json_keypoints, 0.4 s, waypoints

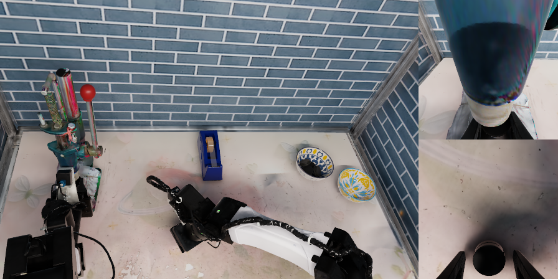R 380 81 17, 32 18 -93, 51 -86 0, 56. L 513 372 64, 98 2 -21, 2 -100 0, 33. Camera 3 194 888, 61 -19 -77, -12 -98 14
{"right": {"points": [341.7, 59.0, 129.0, 360.3, 113.4, 17.1, 398.8, 47.7, 17.4]}, "left": {"points": [395.7, 369.6, 88.9, 513.5, 345.4, 63.7, 512.4, 398.5, 63.4]}}

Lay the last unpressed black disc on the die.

{"right": {"points": [341.9, 58.9, 128.7, 360.4, 113.4, 16.7, 399.0, 47.6, 17.0]}, "left": {"points": [395.9, 370.0, 88.8, 513.9, 354.6, 63.6, 512.3, 394.1, 63.3]}}
